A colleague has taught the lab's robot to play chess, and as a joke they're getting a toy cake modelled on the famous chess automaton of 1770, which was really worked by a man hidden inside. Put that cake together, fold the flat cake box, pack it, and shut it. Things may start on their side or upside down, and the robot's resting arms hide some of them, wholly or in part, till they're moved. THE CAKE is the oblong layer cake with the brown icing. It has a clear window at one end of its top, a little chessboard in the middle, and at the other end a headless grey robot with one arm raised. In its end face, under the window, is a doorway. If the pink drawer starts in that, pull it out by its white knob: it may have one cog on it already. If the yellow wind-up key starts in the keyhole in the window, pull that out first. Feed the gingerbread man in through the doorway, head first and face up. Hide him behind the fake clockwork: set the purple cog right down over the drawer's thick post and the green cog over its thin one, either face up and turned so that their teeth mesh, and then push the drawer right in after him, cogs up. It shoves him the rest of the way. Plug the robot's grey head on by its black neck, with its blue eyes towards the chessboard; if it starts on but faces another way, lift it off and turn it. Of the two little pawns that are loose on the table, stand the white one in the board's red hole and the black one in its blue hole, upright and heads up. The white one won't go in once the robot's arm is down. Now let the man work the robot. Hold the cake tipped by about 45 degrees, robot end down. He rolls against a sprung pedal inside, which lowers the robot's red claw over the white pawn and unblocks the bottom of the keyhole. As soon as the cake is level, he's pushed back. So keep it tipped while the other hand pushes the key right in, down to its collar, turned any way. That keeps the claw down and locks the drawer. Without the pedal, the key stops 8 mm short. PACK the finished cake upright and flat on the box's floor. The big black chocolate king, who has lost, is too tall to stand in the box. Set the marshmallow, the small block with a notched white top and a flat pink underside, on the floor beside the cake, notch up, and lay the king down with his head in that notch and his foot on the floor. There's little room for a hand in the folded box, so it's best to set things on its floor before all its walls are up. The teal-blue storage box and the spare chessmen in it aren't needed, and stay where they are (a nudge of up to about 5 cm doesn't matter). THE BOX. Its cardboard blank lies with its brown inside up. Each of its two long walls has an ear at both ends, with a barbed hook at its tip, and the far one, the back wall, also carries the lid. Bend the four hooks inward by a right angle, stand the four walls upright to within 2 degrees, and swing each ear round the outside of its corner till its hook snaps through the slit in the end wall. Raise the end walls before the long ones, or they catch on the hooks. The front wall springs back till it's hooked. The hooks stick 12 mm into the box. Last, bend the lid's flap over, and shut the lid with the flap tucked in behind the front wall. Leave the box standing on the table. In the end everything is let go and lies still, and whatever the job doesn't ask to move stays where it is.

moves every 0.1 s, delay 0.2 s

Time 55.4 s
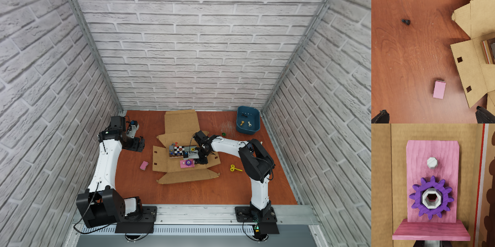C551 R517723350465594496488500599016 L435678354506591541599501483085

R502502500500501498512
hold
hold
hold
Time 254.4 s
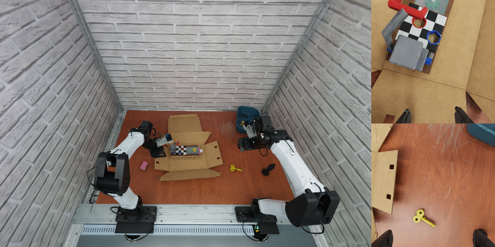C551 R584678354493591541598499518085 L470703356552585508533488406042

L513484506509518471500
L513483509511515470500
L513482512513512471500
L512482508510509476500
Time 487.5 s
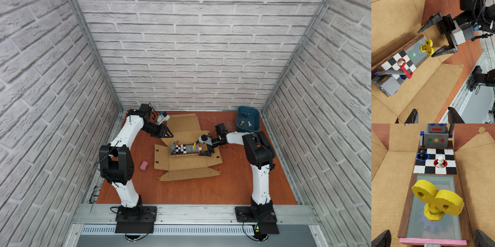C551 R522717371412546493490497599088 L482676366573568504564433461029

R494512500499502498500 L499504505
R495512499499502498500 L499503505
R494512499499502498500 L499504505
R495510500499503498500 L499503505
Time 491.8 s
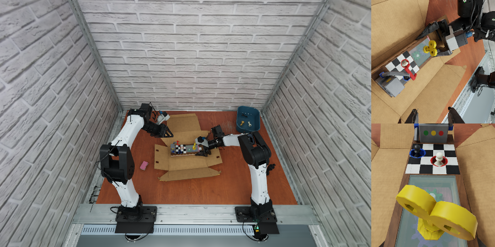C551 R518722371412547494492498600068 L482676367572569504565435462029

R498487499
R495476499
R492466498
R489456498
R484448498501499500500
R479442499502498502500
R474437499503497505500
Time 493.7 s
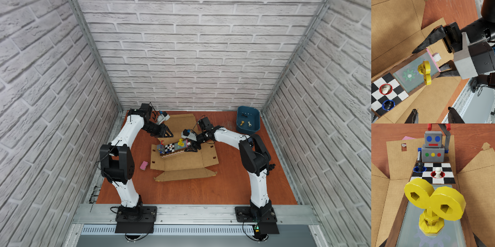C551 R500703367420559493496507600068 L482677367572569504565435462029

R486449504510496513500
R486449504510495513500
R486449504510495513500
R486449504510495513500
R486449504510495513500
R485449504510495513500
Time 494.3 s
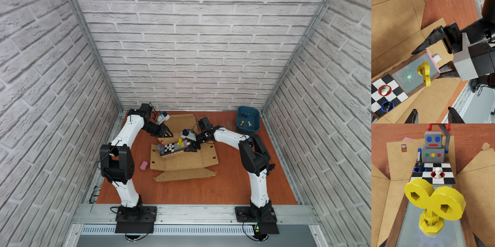C551 R500703367420559493496508600068 L482677367572569504565435462029

R487452504510496513500
R490461502508496511500
R493471501505497509500
R493475501505497508500
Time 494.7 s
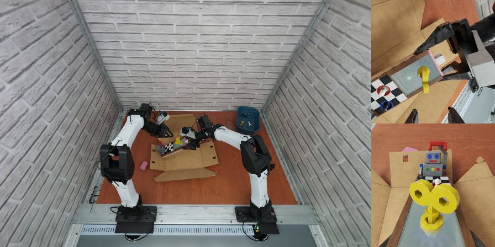C551 R498697368418556494495503600068 L482677367572569504565435462029

R494476501505497508500
R494476501505497508500
R494476501505497508500
R494476502505497508500
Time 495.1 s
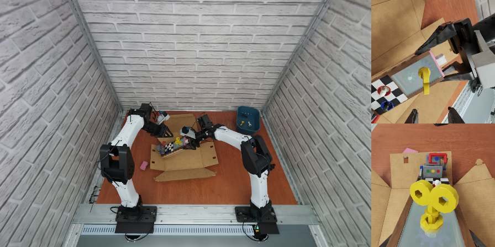C551 R498696368417556494495503600068 L482677367572569504565435462029

R494476502505497508500
R494476501505497508500
R494476502505497508500
R494476502505497508500
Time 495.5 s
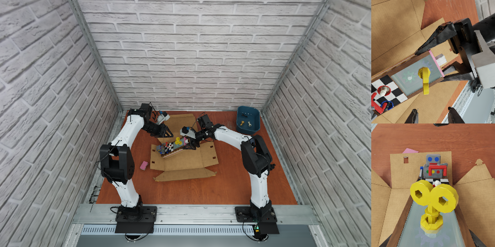C551 R498696368417556494495503600068 L482677367572569504565435462029

R494476502505497508500
R494476501505497508500
R494476501505497508500
R494478501504497507500
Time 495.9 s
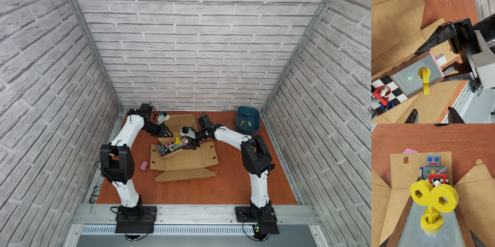C551 R498696368417556494495503600068 L482677367572569504565435462029

R496482501503498505500
R497487502502499504500
R497489501502499503500
R497489501502499503500
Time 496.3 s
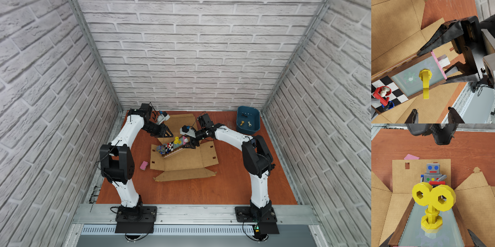C551 R497693368416553494493501600068 L482677367572569504565435462029

R498489501502499503490 L501503500499501503500
R497489501502499503490 L502506500498503505500
R498489501502499503490 L503508499497504507500
R498489501502499503490 L502511497496505508500
R498489501502499503490 L501512495496505509500
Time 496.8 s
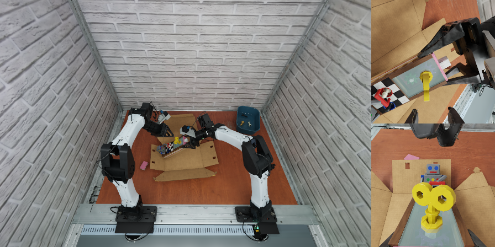C551 R497693368415553494493501600068 L482677369570571504566436461029

R497489501502499503490 L500511495496505509500
R497489501502499503490 L499508494497504507500
R498489501502499503490 L498505494498503504500
R498489501502499503490 L497504494498502502500
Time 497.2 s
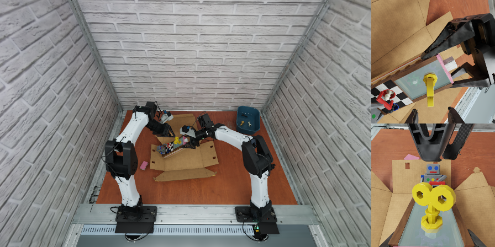C551 R497693368415553494493501600068 L484679369565576499569440459029

R498489501502499503490 L498503495
R497489501502499503490 L498502496
R497489501502499503490 L498502496
R498490501502499503490 L498502496
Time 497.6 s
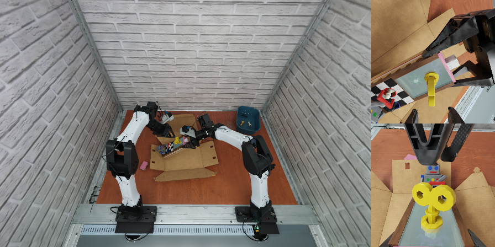C551 R497693368415553494493501600068 L484680369564577498570441459029

R498490501502499503490 L498502497
R498491501502499503490 L498502497
R498491501502499503490 L498502497
R498491500502499503490 L498502497
R498491501502499503490 L498502497
R498491501502499503490 L499502497
R498491501502499503490 L499501498
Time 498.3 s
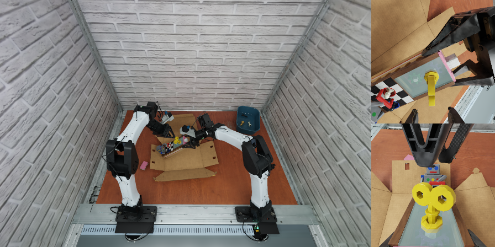C551 R497693368415553494493500600068 L483680368564577497570441459029

R498491501502499503490
R498491501502499503490
R498491501502499503490
R498492501502499503490
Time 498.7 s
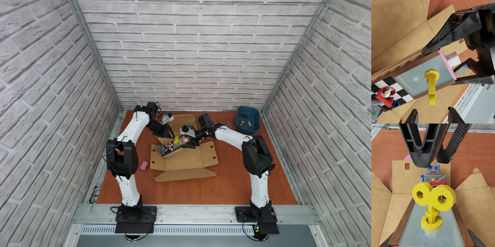C551 R497693368415553494493500600068 L483680368563577496570441459029

R499494501
R499497501
hold
hold
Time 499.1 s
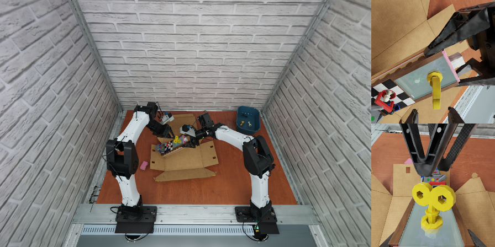C551 R496690368414551494492498600068 L483680368563577496570441459029

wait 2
R500502501500500498490 L499501499503498498500
R501503501500500496490 L499501498505495496500
R501505501500500494490 L499501496507494494500
R502509499499501492490 L499492498511492492500
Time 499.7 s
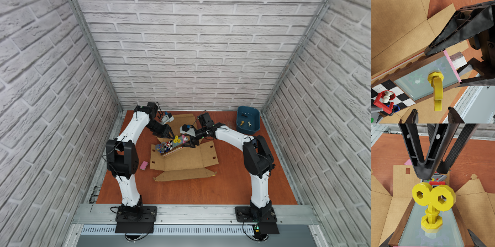C551 R496690369414550494492498600068 L483682367563577496570441459029

R501512500500501491490 L499489500513492491500
R501515500500501490490 L500489501513491490500
R502518500500501488490 L501489503513492489500
R503522499499501487490 L501488504513492489500
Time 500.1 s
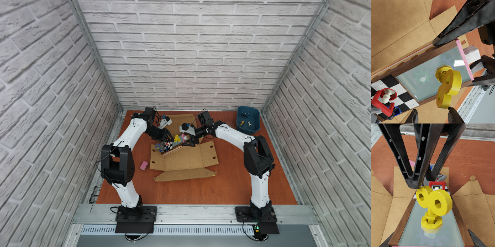C551 R496687369415552494492497600068 L482684364566575504570441460029

R504524499498501488490 L501487505514492489500
R505527499497502490490 L501486504514492489500
R505529499497502491490 L502485505512494491500
R504529499497502491490 L503484506509496492500
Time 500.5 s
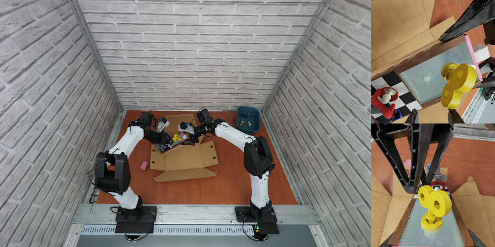C551 R495685369417555495491495599068 L481685363570569517569439461029

R504529499497501491490 L503485507507498494500
R504529499496501492490 L502488503505499495500
R504528498496501492490 L502490501504499496500
R503527499497501492490 L501490500504499496500
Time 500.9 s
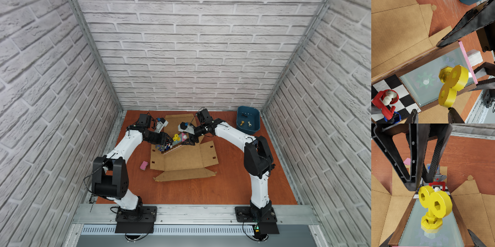C551 R496685369417556496491495600068 L481684364572566522568439460029

R503527499497501492490 L501490500504499496500
R503527499497501492490 L501490499503499496500
R503527499497501492490 L501490499503499496500
R503527499497501492490 L501490499504500496500
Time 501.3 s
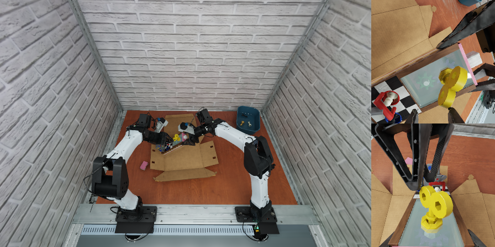C551 R496685369417556495491495600068 L482684365572566522568439460029

R503525499497501493490 L501490499504500496500
R502522500497501495490 L501490499504500496500
R502515501498501497490 L502490499504500496500
R501509500 L502491499504500496500
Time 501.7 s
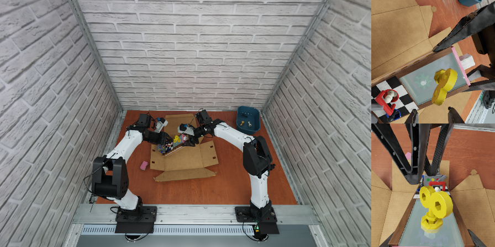C551 R496689368420560495491497600068 L481684365572566522568439460029

R501507500 L502491499504500497500
R501507500 L501491499503500497500
R501507500 L501491499503500497500
R501507500 L501491499503500497500
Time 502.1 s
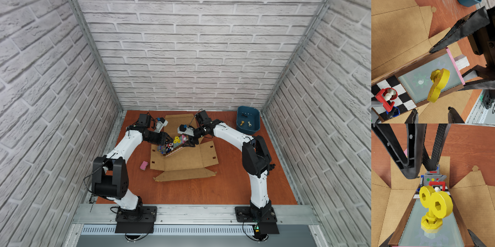C551 R496690369421561495492497600068 L482684365572565522568439460029

R501507500 L502491499503500497500
R501506500 L502490499503500497500
R501506500 L501491499503500497500
R501506500 L501491499503500497500
R501506500 L501491499503500497500
R501506500 L501491499503500497500
R501506500 L501491499503500497500
R501506500 L501493499503500498500
R501505500 L501496499
R501504500 L501497499
R501504499 L501497499
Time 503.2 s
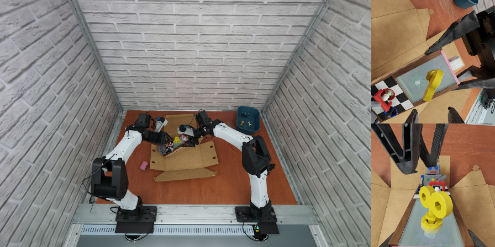C551 R496691369421561495492498600068 L482682365573564523567438459029

R501504499 L501496499
R501504499 L501496499
R502503499 L501497500
R502504499 L501498500
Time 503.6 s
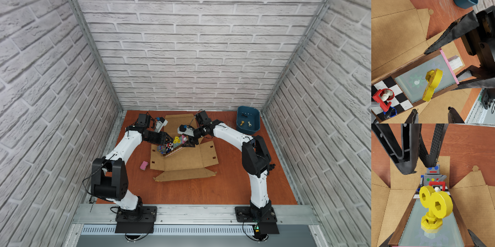C551 R496691369420560495492497600068 L482682365573564523567439458029

R502503499
R502503499
R502503499 L505501502502500499500
R502503499 L509503504504501499500
R502503499 L513505506505502499500
R502503499 L514505507505502499500
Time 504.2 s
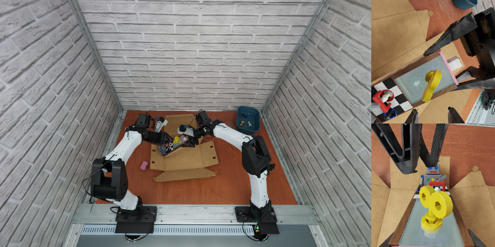C551 R496691369420560495492497600068 L482682365573563524567439458029

R502503499 L511504506504501500500
R502503499 L509507506
R501503499 L508509506
R502503499 L508510506
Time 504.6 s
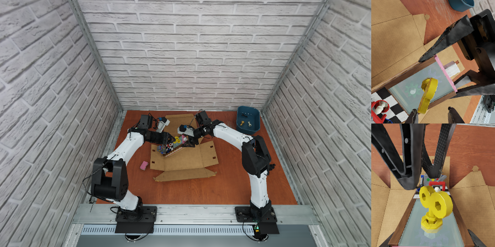C551 R496691369420560495492497600068 L485683366575561526565440454029

R501503499 L508512506
R502503499 L508514506
R501503499 L508517506
R501503499 L505516506
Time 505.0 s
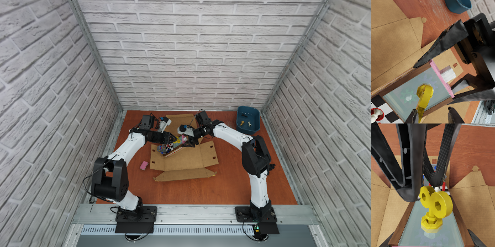C551 R496691369420560495492497600068 L487682367576560527564440452029

R502503499 L503515505498499502500
R501503499 L502514503498499502500
R501503499 L502514502497499502500
R501503499 L501513501497500502500
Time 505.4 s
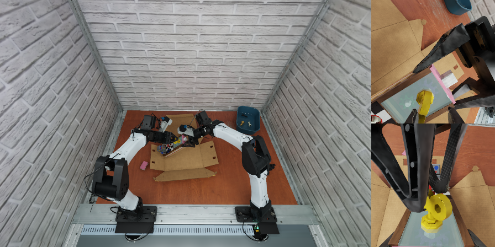C551 R496691369420560495492497600068 L489683368576559527564440452029

R501503499 L501513501497500503500
R501503499 L501513500497500503500
R501503499 L501513500497500503500
R502503499 L501513500497500503500
R501503499 L501513500497500503500
R501503499 L501513500497500503500
R501503499 L501513500497500502500
R501503499 L501512500497500502500
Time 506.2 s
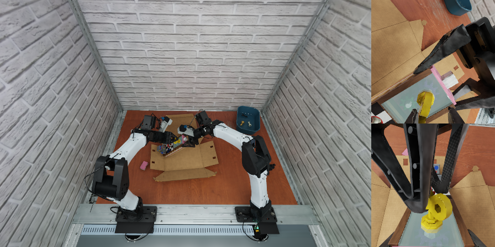C551 R496691369420560495492497600068 L489683368576559528564440452029

R501503499 L501509499497500502500
R501503499
R501503499 L499498500
R501503499 L499497500
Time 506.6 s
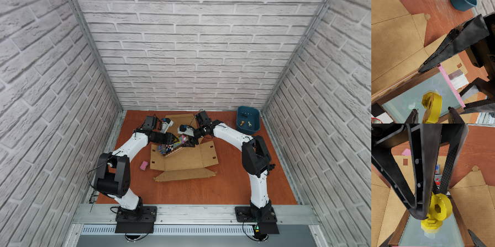C551 R496691369420560495492497600068 L489687368575562525565440454029

R501503499 L499496501
R501502499 L499496501
R501502499 L499496501
R501502499 L499496501
R501502499 L499496501
R501502499 L499496501
R501502499 L499496501
R501502499 L499496501
R501502499 L499496501
R501502499 L500496501502500500492
R501502499 L500496501502500500492
R501502499 L499496501502500500484
R501502499 L500496501502500499486
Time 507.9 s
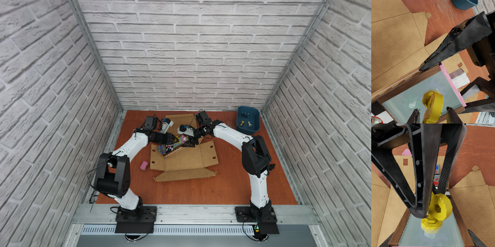C551 R496691369420560495492497600068 L489688368574562525566440455024

R501502499 L500496501502500499490
R501502499 L500496501502500499493
R501502499 L500496501502500499495
R501502499 L500496501502500499495
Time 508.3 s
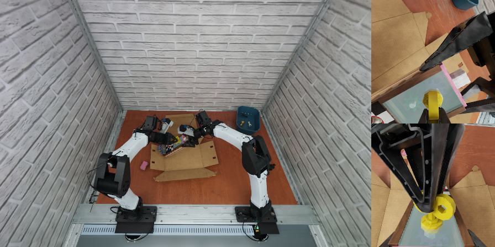C551 R496691369420560495492497600068 L489688368574562525566440455008

R501502499 L501496500
R501502499 L501496500
R501502499 L501496500
R501502499 L500496501
R501502499 L500496501
R501502499 L500496500
R501502499 L501496500
L501496500
L501496500
L501496500
L501496500
L501496501
L500496501
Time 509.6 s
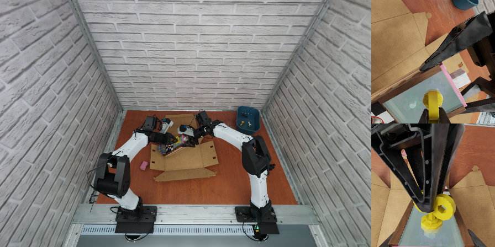C551 R496691369420560495492497600068 L489688368574562525566440454008

L500496501
L501496501
L501496500
L501496501
L500496501
L501496501
L501496501
L501496500
L500496501
L500496501
L501496501
L501496500
R499500500 L503498501
R498499500 L504500501
R497498500 L506502502
R497497499 L508503502
R496496499 L509505502
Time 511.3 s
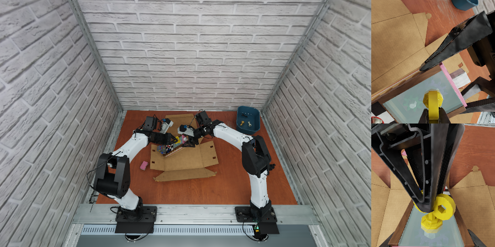C551 R496691369420560495492497600068 L489688368574562526566440454008

R495495499 L511507503
R494494499 L513509503
R493493499 L515510503
R493493499 L514510503
